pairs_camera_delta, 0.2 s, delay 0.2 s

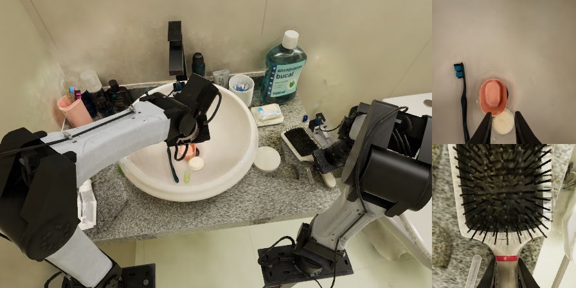R 306 63 812, -10 35 93, 94 -28 20, 24. L -69 -28 732, -1 6 100, 99 -16 2, 28. Camera 720, 0 -57 -82

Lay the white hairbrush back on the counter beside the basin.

R: position x=-2 y=+0 z=+1 rotation rx=+0.6 ry=-0.7 rz=+0.1 grip=-24 | L: grip=+1
